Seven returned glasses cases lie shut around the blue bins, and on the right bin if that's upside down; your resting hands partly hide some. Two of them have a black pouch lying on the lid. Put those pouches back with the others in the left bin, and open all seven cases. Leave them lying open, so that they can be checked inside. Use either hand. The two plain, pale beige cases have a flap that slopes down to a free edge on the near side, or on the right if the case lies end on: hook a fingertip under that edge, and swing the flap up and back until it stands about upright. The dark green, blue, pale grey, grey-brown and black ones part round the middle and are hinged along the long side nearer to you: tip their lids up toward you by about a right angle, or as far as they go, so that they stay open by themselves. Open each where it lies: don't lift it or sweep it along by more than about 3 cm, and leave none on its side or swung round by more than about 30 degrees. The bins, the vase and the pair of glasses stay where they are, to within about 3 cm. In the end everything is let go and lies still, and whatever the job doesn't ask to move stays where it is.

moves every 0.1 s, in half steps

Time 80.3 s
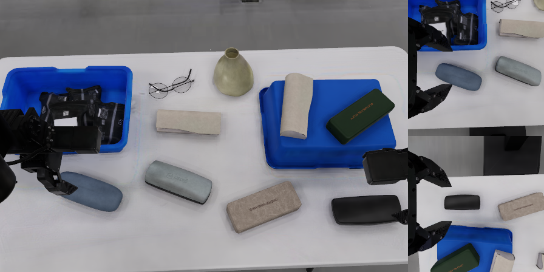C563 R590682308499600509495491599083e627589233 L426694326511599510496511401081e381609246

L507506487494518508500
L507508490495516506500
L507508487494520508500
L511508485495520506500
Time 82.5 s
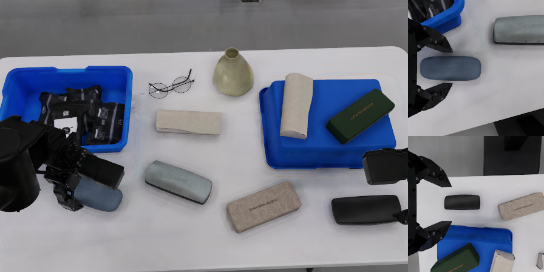C563 R590682308499600509495491599083e627589233 L428711320500600500467500406075e387614252

L500500500500500500488
L500500500500500500488
L500500500500500500488
L500500500500500500488
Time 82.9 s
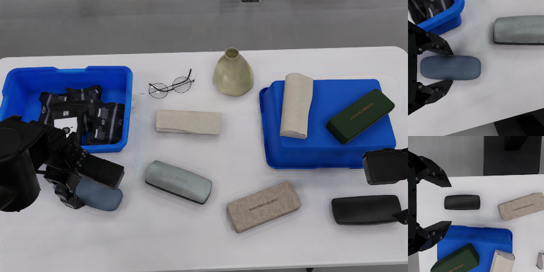C563 R590682308499600509495491599083e627589233 L428711320500600500467500406064e387614252

L500500500500500500488
L500500500500500500494
L500500500500500500494
L500494500516500495494
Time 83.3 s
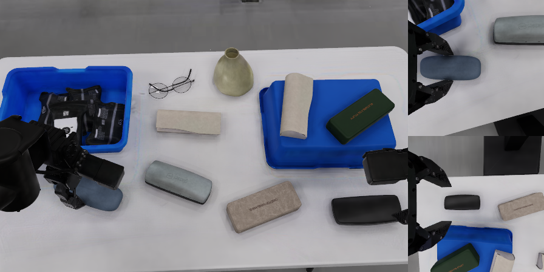C563 R590682308499600509495491599083e627589233 L428710321501600503467503406064e386614250

L500488500533500489504
L497486490534500487500
L503486490535502486500
L501488491535500486500
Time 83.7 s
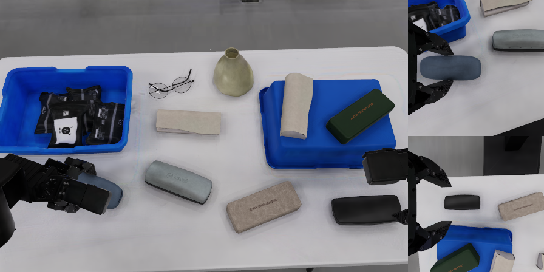C563 R590682308499600509495491599083e627589233 L428707321511595530469531410064e378610238

L499490487534500487500
L499492487534500487500
L499494487534500487500
L498494486535500489500
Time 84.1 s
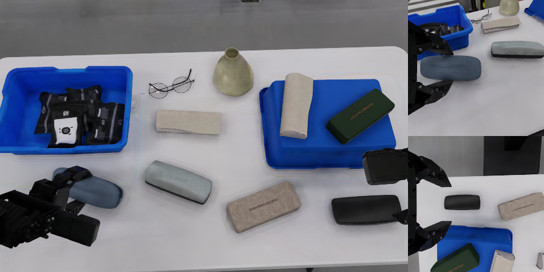C563 R590682308499600509495491599083e627589233 L428705320519582555473558423064e373606228

L496494485535500489500
L497500480533500489500
L496500482532500486500
L495502484534500487500
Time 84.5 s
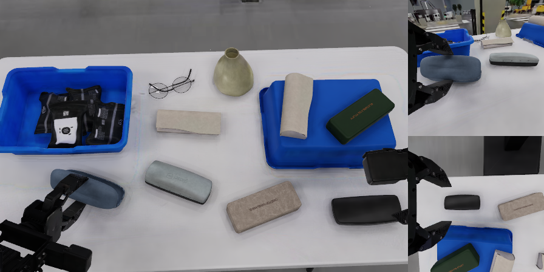C563 R590682308499600509495491599083e627589233 L428702319527561575480579443064e372605222

L490504483533500489500
L496508485516500495514
L497510490501500498511
L502500501500500500508
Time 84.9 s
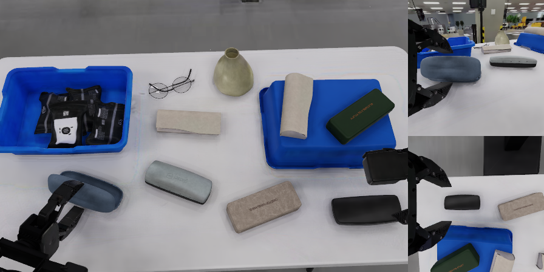C563 R590682308499600509495491599083e627589233 L427703317529552581483586451073e372606221

hold
hold
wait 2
L502498504485500504509
L503496510470500511509
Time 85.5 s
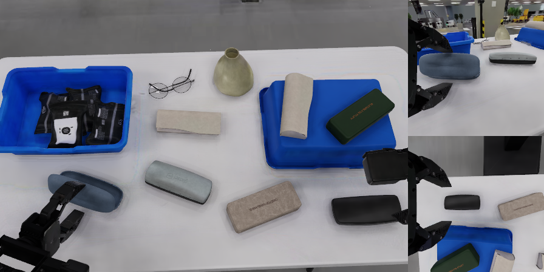C563 R590682308499600509495491599083e627589233 L427704316527560575480580443078e372606222

L503488520468500514507
L504494518466500513500
L504502515467500511500
L503508512467500511500
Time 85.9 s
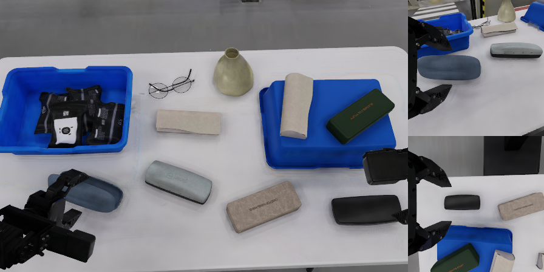C563 R590682308499600509495491599083e627589233 L427706318520580556473560424082e372605226

L499514502466500513500
L496512495466500513500
L489500477474500508500
L483488465484500505500
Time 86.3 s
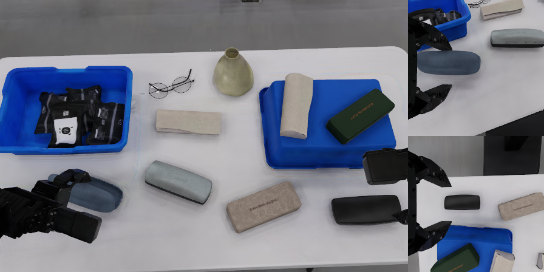C563 R590682308499600509495491599083e627589233 L427707315514591538470541414082e374607230

L483484463484500505500e492488487
L488480469484500505500
L492480474485500507500
L490484476485500507500
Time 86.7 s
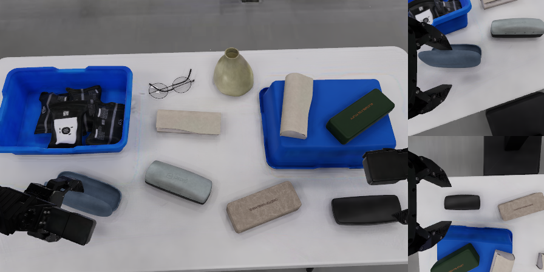C563 R590682308499600509495491599083e627589233 L424704307509596525468527409083e373604229

L495488486490500503500
L493492490493498503500
L493492485492500504500
L494492488492500504500
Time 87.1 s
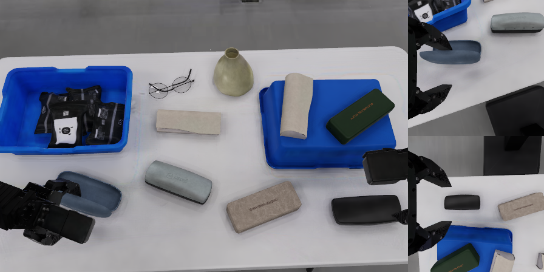C563 R590682308499600509495491599083e627589233 L422702304507598519467520408083e372604229

L493492490493500503500
L497496493
L498492496
L498488496
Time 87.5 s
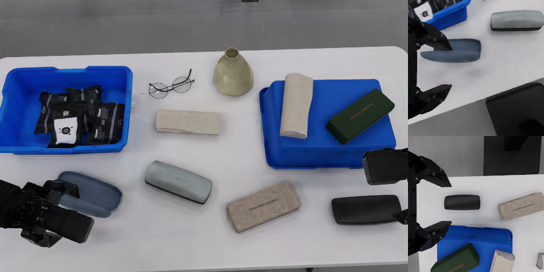C563 R590682308499600509495491599083e627589233 L422701303506598517467518407083e372603229

L496490499
L497496500
hold
hold
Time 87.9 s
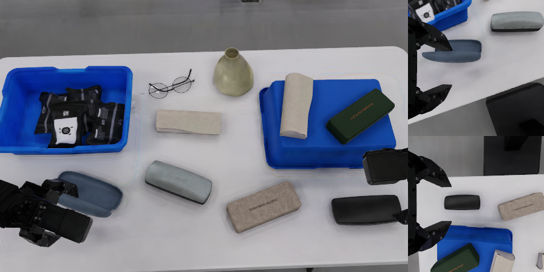C563 R590682308499600509495491599083e627589233 L422700303506598517467518407083e372602229

L500472503
L501444506
L529456521497500500500
L556486528492500504500
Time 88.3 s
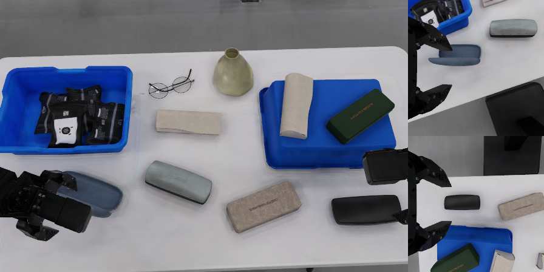C563 R590682308499600509495491599083e627589233 L423693304505599515467515407083e372601230

L572498530490502503500
L566500528490502503500
L565502530490500503500
L564502527490500503500
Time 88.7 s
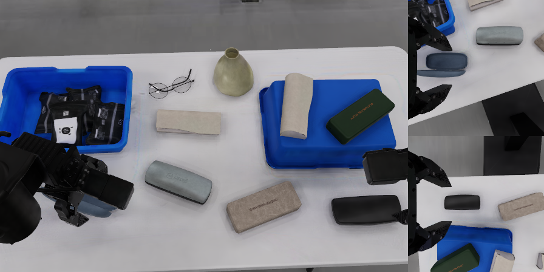C563 R590682308499600509495491599083e627589233 L440693310502600506466506406083e383613244

L563502529492502504500
L565502530492502504500
L565502530490500503500
L563504529490500503500
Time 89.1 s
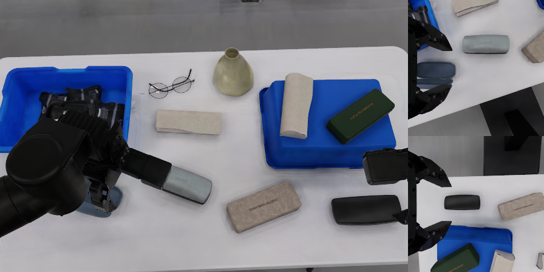C563 R590682308499600509495491599083e627589233 L453693315500600499465499406083e395619257

L563506529489500505500
L562506527491502506500
L561506529491502506500
L559508528489500505500
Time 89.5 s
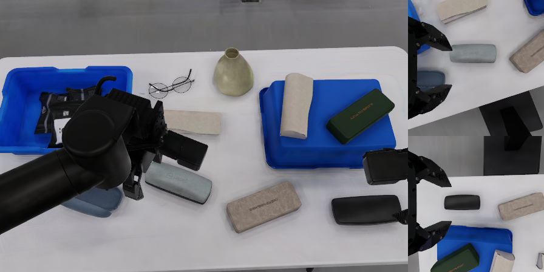C563 R590682308499600509495491599083e627589233 L467694321497600491464491407083e409620267

L556508525490500503500
L535506516e540478534
L526510512496500502500e532476531
L521510515496500505500
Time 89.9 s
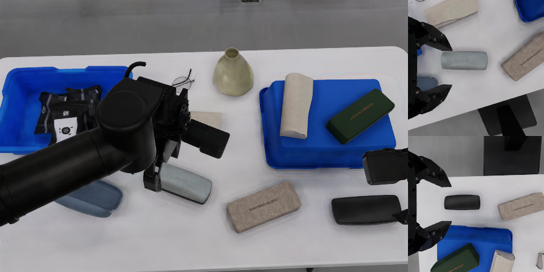C563 R590682308499600509495491599083e627589233 L474695324496599487465487407083e418618274

L525512510495502504500
L519512508
L514510508496500502500
L514508505e521482515
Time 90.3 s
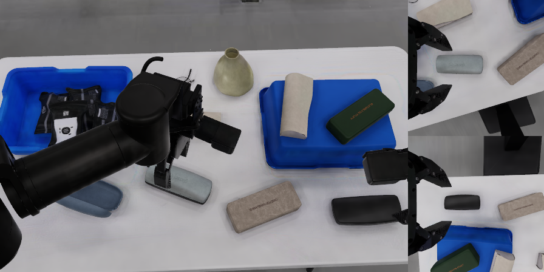C563 R590682308499600509495491599083e627589233 L479698326495599484464483408083e426617276

L512506504e518480516
L507504507499500504500
L511508505
L509506504497502500500
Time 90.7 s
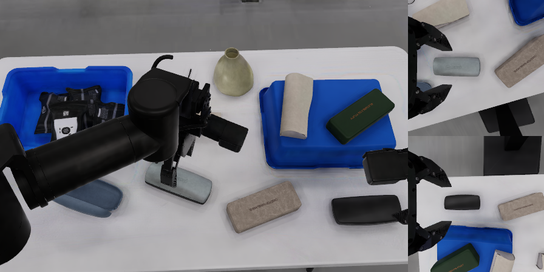C563 R590682308499600509495491599083e627589233 L482699327493598483464482408083e429615278

L503504502
hold
hold
hold
L496530495
